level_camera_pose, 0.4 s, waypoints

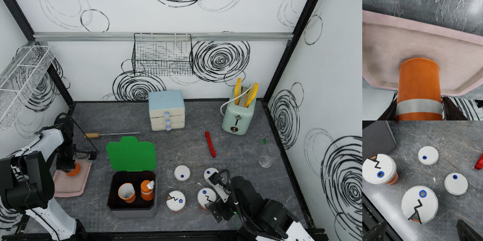R 135 756 263, -44 76 48, 72 -2 69, 89. L -483 829 427, -30 95 -3, 20 3 -98, 54. Camera 895, 1 77 63, 100 -1 0
R534689316456576548572498569089 L379707357470595497520503402054

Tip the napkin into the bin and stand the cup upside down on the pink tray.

R534689314455577545571500571090 L379708354470595493520499402030
